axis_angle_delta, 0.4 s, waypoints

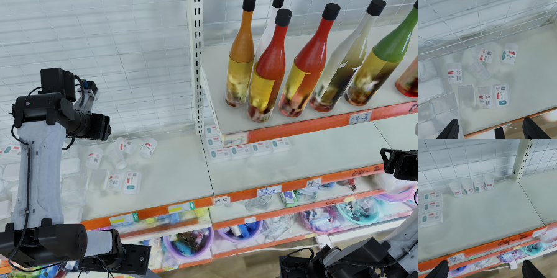R 272 -475 297, 83 -1 -56, -1 -100 0, 74. L 286 359 292, 44 1 -90, -1 -100 -1, 64. Camera -112 27 885, 55 2 -83, 7 -100 2

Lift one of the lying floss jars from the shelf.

right position: 1.7 10.0 -11.3; rotation: 0.66 0.27 0.71 13.8; gripper: 7.2
left position: 6.4 -4.1 -13.9; rotation: -0.07 -0.18 -0.98 10.5
